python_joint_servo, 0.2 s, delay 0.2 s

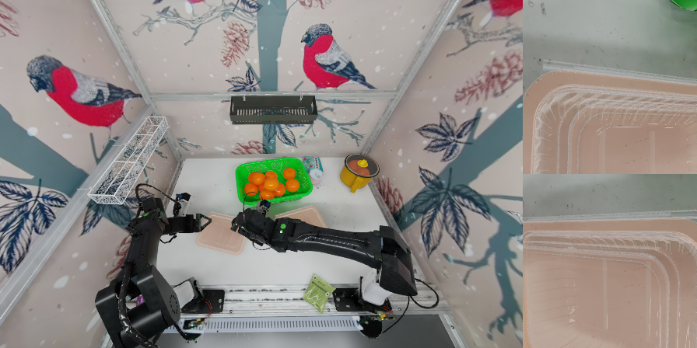R joints 68 103 80 -26 14 84, 221 131 157, 45 52 -73, -20 -74 -65, 92. L joints 28 73 48 -53 42 27, 262 314 127, 44 -52 -73, -21 -85 48, 91. Camera -50 58 804, 64 0 -77, -1 -100 -1
right.servo_j([1.190, 1.794, 1.404, -0.447, 0.241, 1.465])
right.gripper.move(0.092)
left.servo_j([0.488, 1.271, 0.841, -0.918, 0.726, 0.479])
left.gripper.move(0.091)

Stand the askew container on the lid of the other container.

right.servo_j([1.202, 1.898, 1.321, -0.280, 0.235, 1.477])
right.gripper.move(0.093)
left.servo_j([0.476, 1.328, 0.695, -0.711, 0.725, 0.469])
left.gripper.move(0.092)
